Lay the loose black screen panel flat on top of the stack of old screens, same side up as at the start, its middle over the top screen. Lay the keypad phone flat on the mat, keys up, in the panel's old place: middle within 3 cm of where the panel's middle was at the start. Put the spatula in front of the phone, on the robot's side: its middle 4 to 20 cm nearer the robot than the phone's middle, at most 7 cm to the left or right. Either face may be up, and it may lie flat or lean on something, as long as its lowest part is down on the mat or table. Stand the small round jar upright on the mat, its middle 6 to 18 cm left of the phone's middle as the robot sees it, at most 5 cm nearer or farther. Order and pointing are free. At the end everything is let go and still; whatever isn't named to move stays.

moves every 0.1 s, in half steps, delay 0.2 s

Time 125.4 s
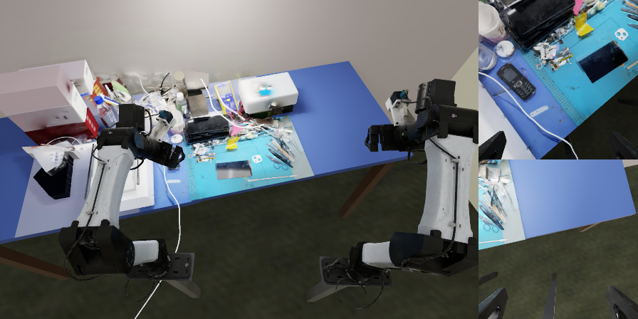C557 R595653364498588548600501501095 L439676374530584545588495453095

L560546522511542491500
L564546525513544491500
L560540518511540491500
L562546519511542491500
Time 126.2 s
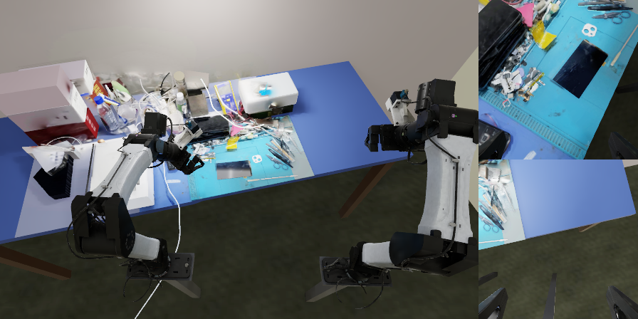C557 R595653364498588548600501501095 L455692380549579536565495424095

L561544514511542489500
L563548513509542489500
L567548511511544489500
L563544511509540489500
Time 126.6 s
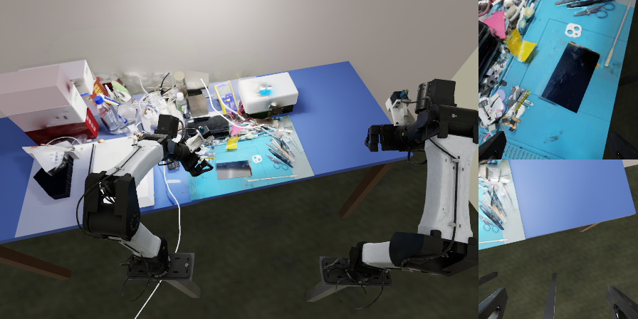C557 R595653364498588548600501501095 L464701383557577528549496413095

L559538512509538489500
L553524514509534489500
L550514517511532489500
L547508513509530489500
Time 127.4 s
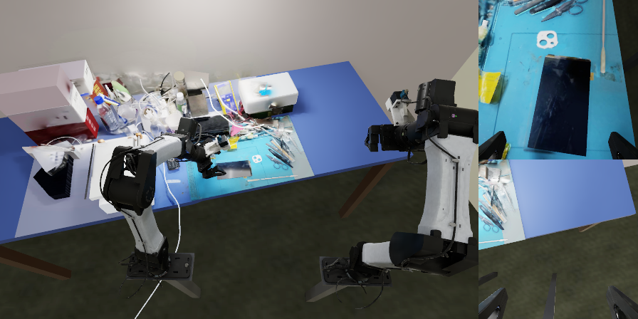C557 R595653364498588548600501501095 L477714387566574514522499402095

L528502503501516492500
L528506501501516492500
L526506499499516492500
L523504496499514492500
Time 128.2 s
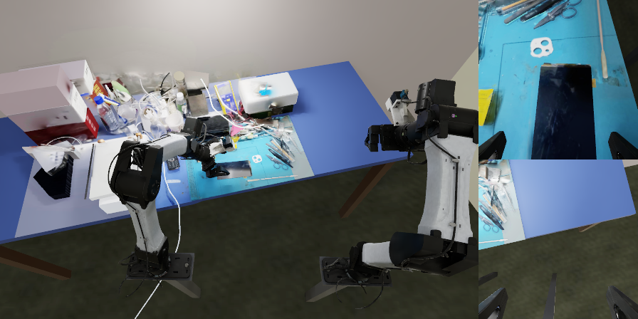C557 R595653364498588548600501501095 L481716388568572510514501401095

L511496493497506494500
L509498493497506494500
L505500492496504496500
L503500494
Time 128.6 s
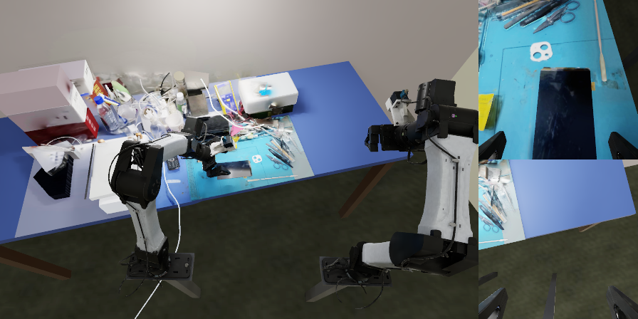C557 R595653364498588548600501501095 L482716388570571510512502401095

hold
hold
hold
hold
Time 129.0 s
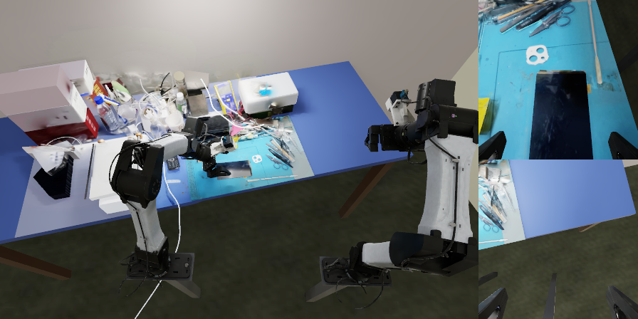C557 R595653364498588548600501501095 L483715388571570508510500401095

hold
L498518498
L499532494
L499536494
L499540490
L499536492500500502500
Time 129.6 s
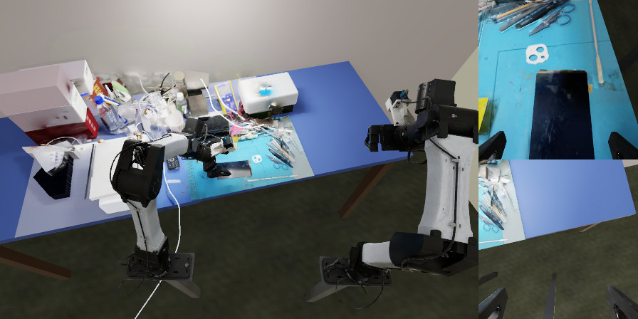C557 R595653364498588548600501501095 L483716388571570508510500401095

L501532494
L501526494
L499526494
L497526494
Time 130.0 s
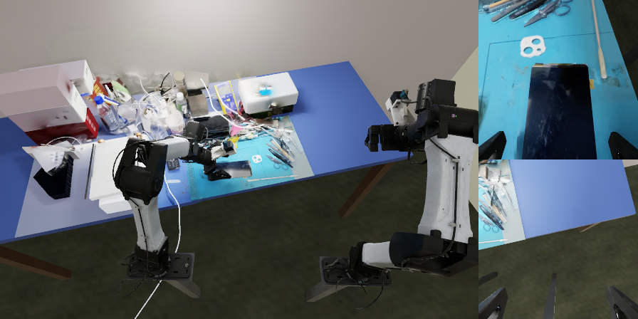C557 R595653364498588548600501501095 L483721387571570507510500401095

L497530494
L497530492
L497524492
L497518494
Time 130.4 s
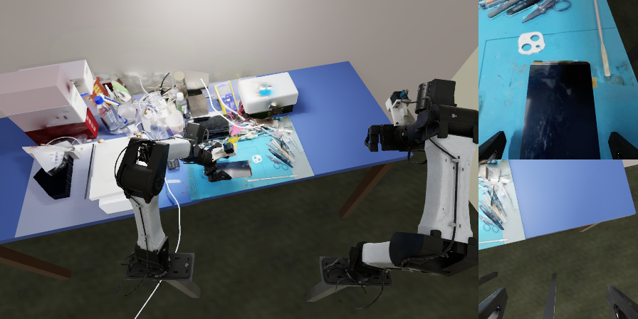C557 R595653364498588548600501501095 L483723387571570507510500401095

L497512494
L497512494
L497512492
L497512492
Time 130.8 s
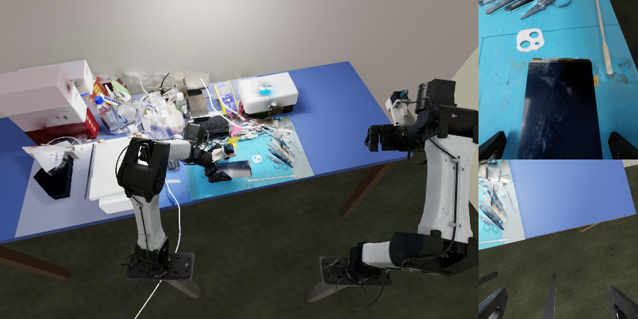C557 R595653364498588548600501501095 L483725387571570507510500401095

L497510494
L498506498
L498504500
L498504500500500502495
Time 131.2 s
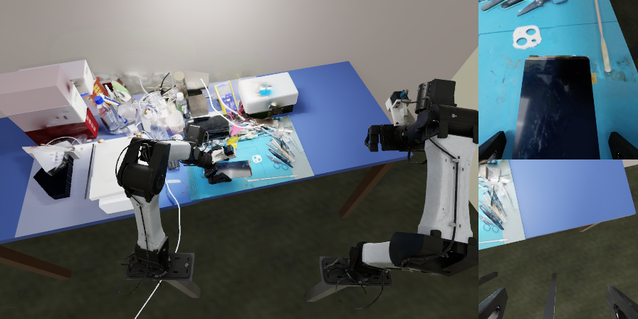C557 R595653364498588548600501501095 L483726386571570507510500400095

L498504500500500502495
L498504500500500502490
L498504500500500502490
L498504500500500502490
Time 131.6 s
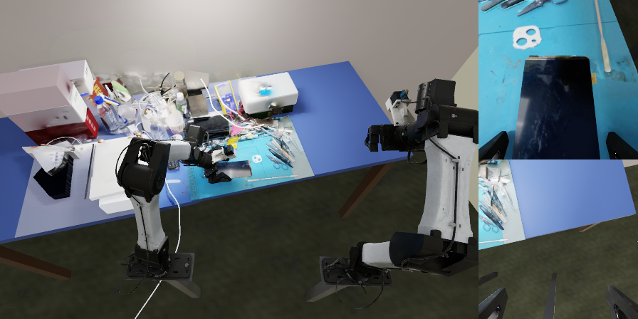C557 R595653364498588548600501501095 L483726386571570507510500400089

L498504500500500502490
L498504500500500502490
L498504500500500502490
L498504500500500502490
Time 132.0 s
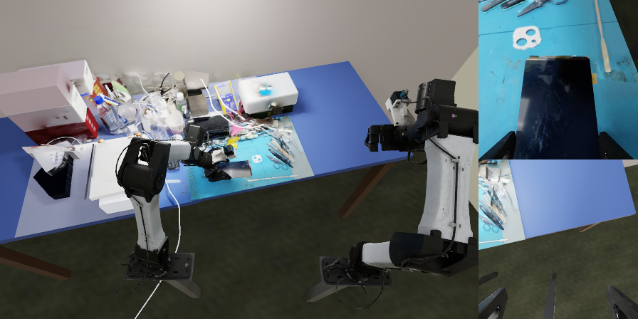C557 R595653364498588548600501501095 L483726386571570507510500400075

L498504500500500502495
L498504500500500502495
L498504500500500502495
L498504500500500502505
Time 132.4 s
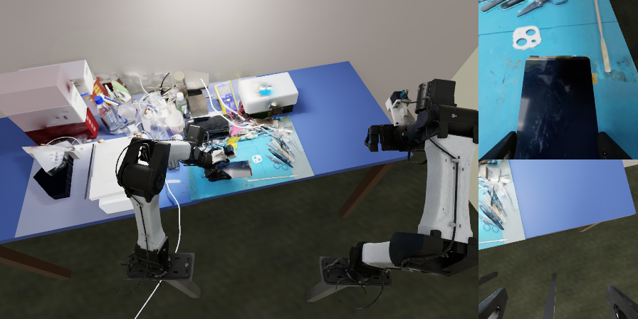C557 R595653364498588548600501501095 L483726386571570507510500400074

L498504500
L498504500
L498504500
L498504500
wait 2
L500478498
L500452498
L495414508500492500500
L491378513502482498500
L487368525503466494500
L490368541507454489500
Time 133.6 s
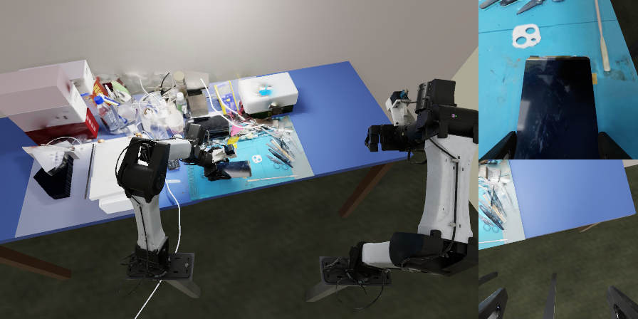C557 R595653364498588548600501501095 L482724386569573506510498401074

L487388551507446489500
L482406554505442486500
L476422560505440486500
L471430563508438485500
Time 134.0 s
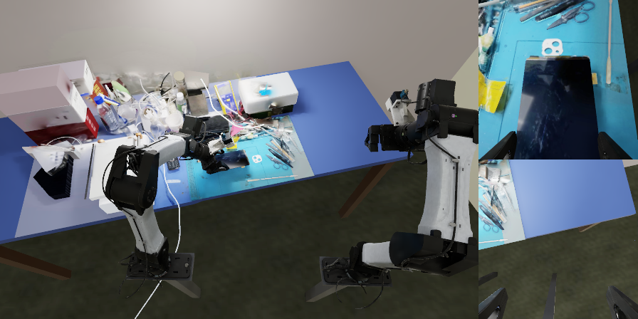C557 R595653364498588548600501501095 L479712390564574519528500404074

L467434571510438485500
L464434575512438485500
L462432578516438486500
L462430578518438484500
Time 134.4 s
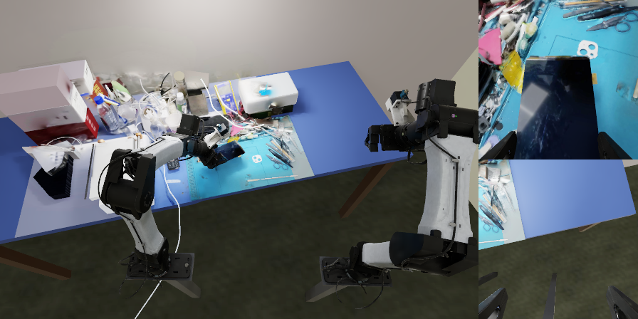C557 R595653364498588548600501501095 L475710396556576534553499415074

L462428580518436484500
L462428580518436484500
L455432590518440484500
L451432604520442486500
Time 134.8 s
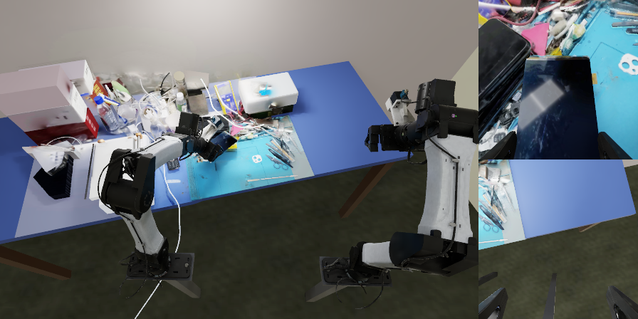C557 R595653364498588548600501501095 L469709404543576548574500433074

L462434593522456486500
L460444592520468486500
L459452588518480486500
L458454594518486486500
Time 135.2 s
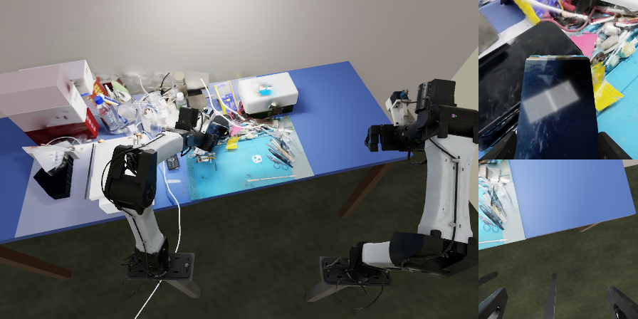C557 R595653364498588548600501501095 L462708414530576558588502452074

L468452577518492486500
L481456562518496486500
L492458554518500486500
L497458550518502486500
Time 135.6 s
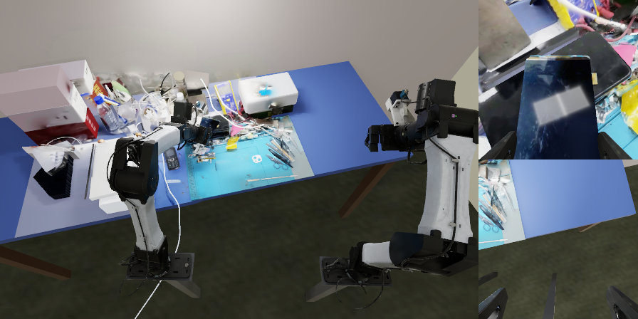C557 R595653364498588548600501501095 L454711423525575561592502460074

L498466542517502488500
L499472532517502490500
L501476526515502490500
L502474522513502491500
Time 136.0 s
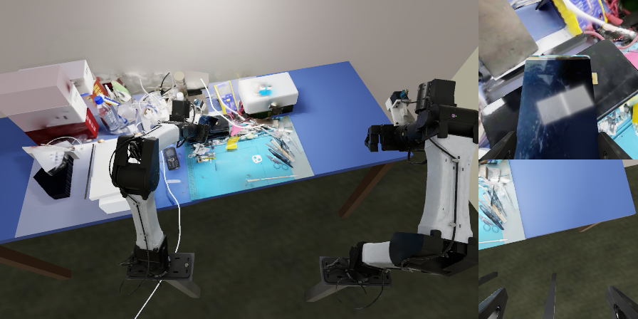C557 R595653364498588548600501501095 L453712427526574562592501460074

L500480518511502491500
L501484514509500491500
L499490512509500491500
L499492510507500491500
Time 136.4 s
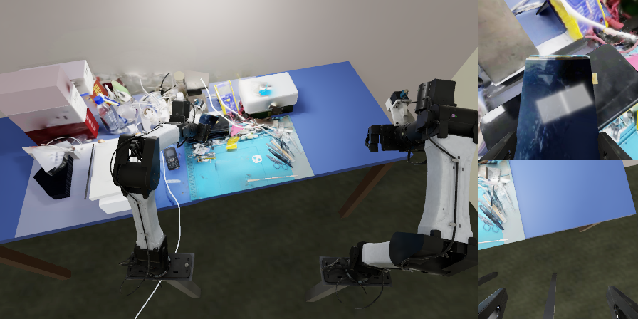C557 R595653364498588548600501501095 L454712429527572564591502459074

L499492508507500491500
L497490506505500492500
L498490504505500492500
L498490502503500492500
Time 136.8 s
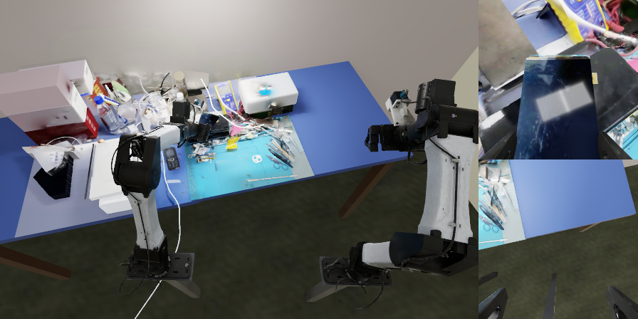C557 R595653364498588548600501501095 L454713430527571565591502459074

L498490502503500492500
L498490502503500492500
L498490502503500494500
L500490502
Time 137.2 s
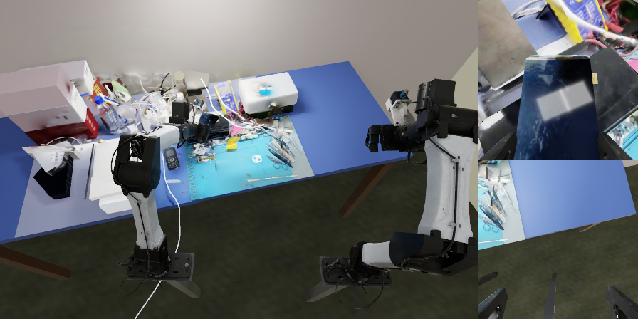C557 R595653364498588548600501501095 L454713430528570566591502459074

L500490500
L502490500
L502492500
L502492500
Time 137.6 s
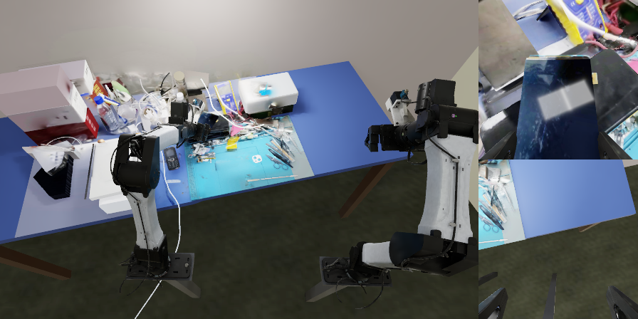C557 R595653364498588548600501501095 L453713430530569566591501459074

L502492500
L502492500
L502492500
L502492500
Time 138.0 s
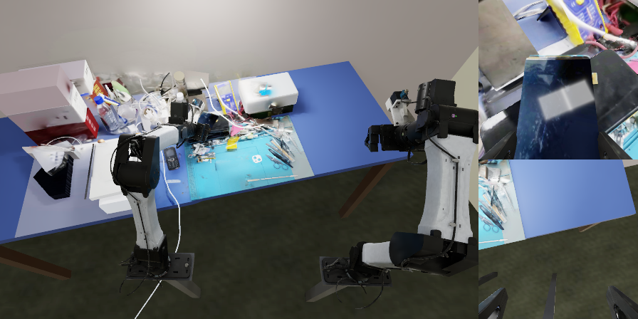C557 R595653364498588548600501501095 L453713430530569566591500459074

L502492500
L502492500
L502492500
L502494500
L502494500
L500494500
L500494500
L500494502
L500494504
L500494504
L500494504
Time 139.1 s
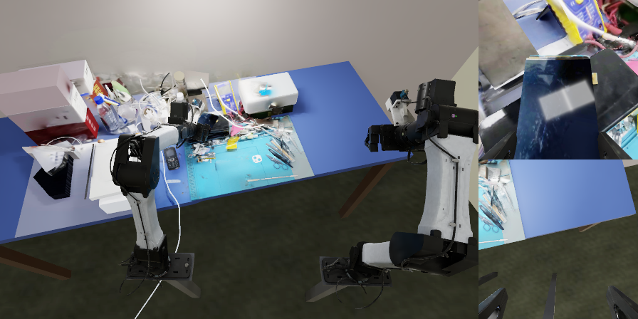C557 R595653364498588548600501501095 L454712430530569565591499459074

L500494504502500500514
L500494504502500500514
L500494504502500500509
L500496504
L500496504
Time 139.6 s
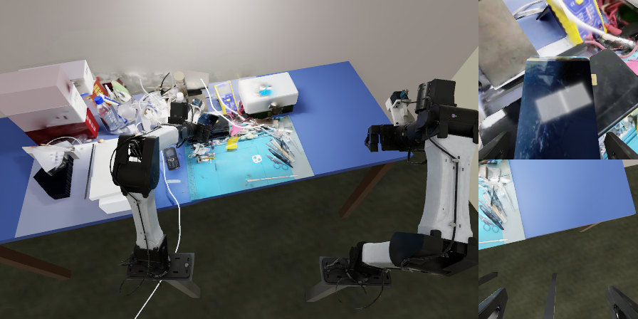C557 R595653364498588548600501501095 L454712430530569566591499459087

L500496504
L500474504
L500450502
L487430491498490500500
L474418479496482500500
L454452459490468501495
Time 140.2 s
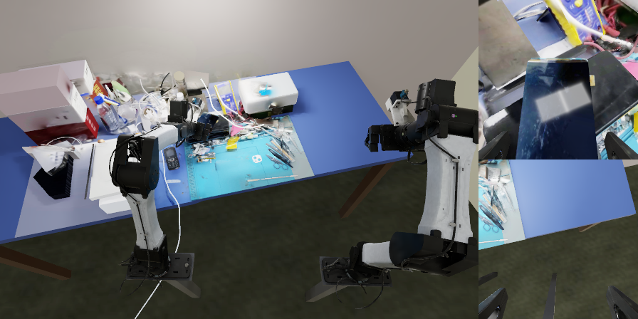C557 R595653364498588548600501501095 L453709430530569565591499459087

L437494445482456502495
L444526454482464502494
L437556445474460501491
L434560443474456501492
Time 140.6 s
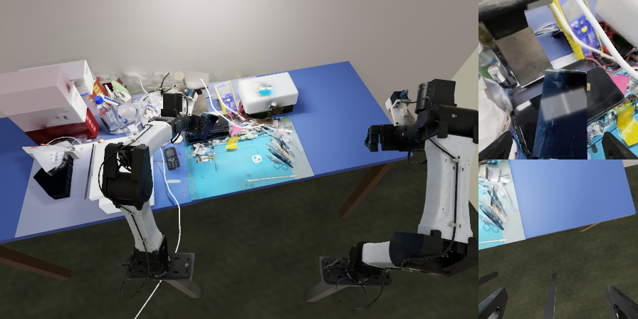C557 R595653364498588548600501501095 L449697425523568569595498469082

L425554432474448501491
L421542427476446502494
L421542431478444502494
L426546434477448504500
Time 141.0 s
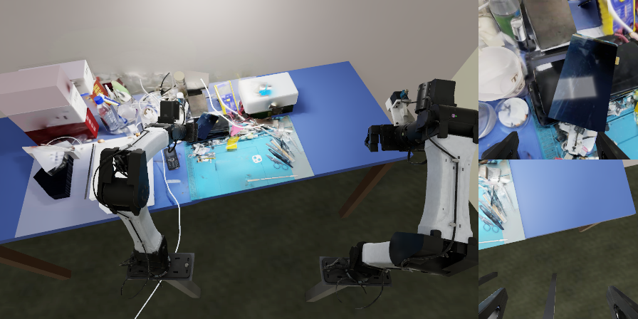C557 R595653364498588548600501501095 L441703417511576564599496488070

L441548448479458504500
L451548453481462504500
L456544459483466504500
L458542459485470505500
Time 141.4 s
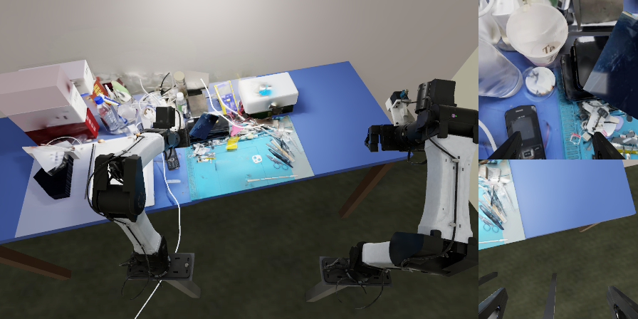C557 R595653364498588548600501501095 L432707409498581559599496510066

L462536464487474505500
L465534466488476503500
L473526473490482503500
L476526475489484505500
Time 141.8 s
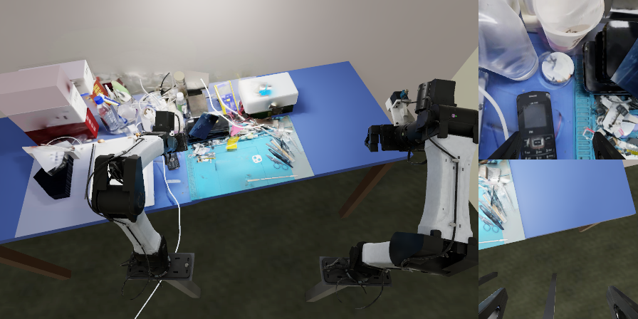C557 R595653364498588548600501501095 L428711405491583555598496522066

L476526475489484505500
L475530471489484505500
L475532471489484505500
L477530471489486505500
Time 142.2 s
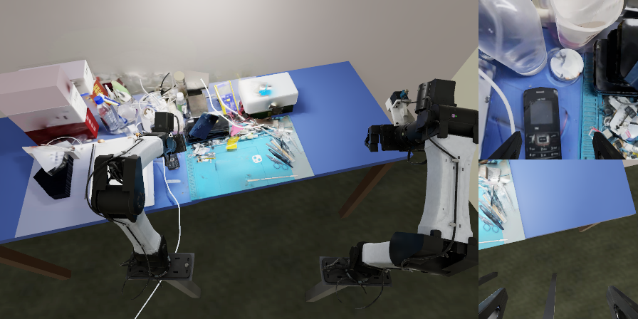C557 R595653364498588548600501501095 L426711404489584553596496527066

L480522478491488505500
L484520482491490505500
L484518482491492505500
L484518482491494505500
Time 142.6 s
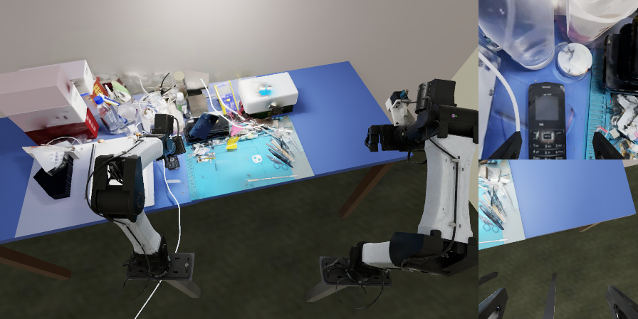C557 R595653364498588548600501501095 L425713402487585552595496531066

L486518484491494505500
L488518485493494505500
L491516487494496503500
L497512492
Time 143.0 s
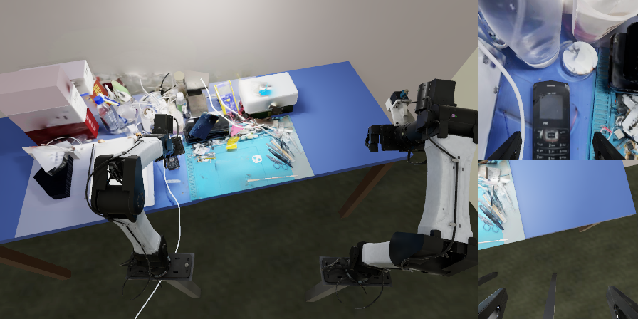C557 R595653364498588548600501501095 L424714401485585550595498532066

L500506498
L500504502
L502504502
L502504502
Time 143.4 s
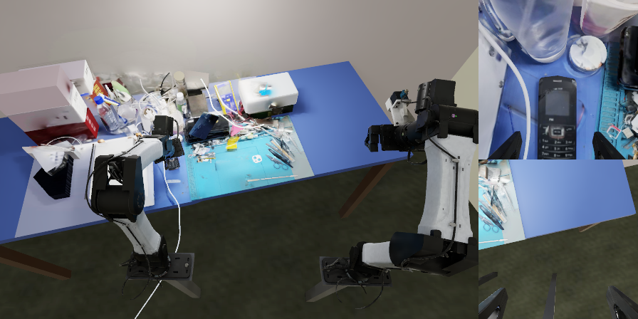C557 R595653364498588548600501501095 L423715400483586548594500534066

L502504502
L502504502
L502504502
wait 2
L502498504
L502496504
